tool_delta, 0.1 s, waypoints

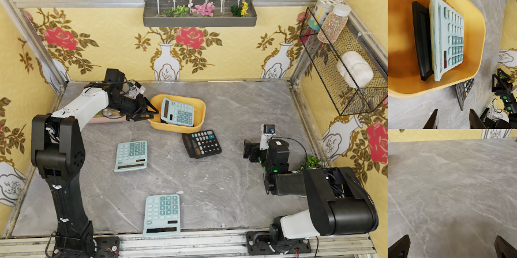R 261 763 465, -6 46 88, 100 5 4, 93. L -147 697 551, 74 65 17, 66 -75 0, 33. Camera 829, 1 82 57, 100 -2 0

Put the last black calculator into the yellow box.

L478510502513509494501
